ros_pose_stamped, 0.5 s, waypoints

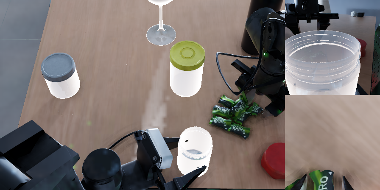R 466 -191 13, 2 1 -100, -75 -66 -2, 40. L 334 -41 43, 43 -90 -3, -90 -43 -2, 63. Camera -1 5 705, 58 6 -81, 4 -100 -5
right_pose: {position: {x: 0.4657, y: -0.1912, z: 0.0132}, orientation: {x: -0.911, y: 0.413, z: -0.008, w: 0.006}}
right_gripper: {position: 0.0399}
left_pose: {position: {x: 0.3340, y: -0.0413, z: 0.0431}, orientation: {x: 0.604, y: -0.390, z: 0.590, w: 0.367}}
left_gripper: {position: 0.0627}

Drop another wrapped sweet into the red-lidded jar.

right_pose: {position: {x: 0.4646, y: -0.1911, z: 0.0130}, orientation: {x: -0.910, y: 0.415, z: -0.003, w: 0.004}}
right_gripper: {position: 0.0269}
left_pose: {position: {x: 0.3339, y: -0.0404, z: 0.0396}, orientation: {x: 0.613, y: -0.388, z: 0.583, w: 0.366}}
left_gripper: {position: 0.0225}
